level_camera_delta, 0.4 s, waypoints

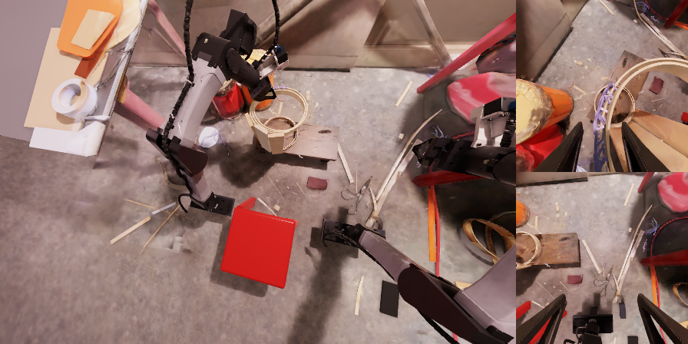R 415 414 123, 12 88 46, 97 -1 -23, 93. L -5 468 383, 57 80 18, 32 -2 -95, 50. Camera 730, -10 98 19, 99 11 0

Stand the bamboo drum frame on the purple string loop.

L500505504501497501499
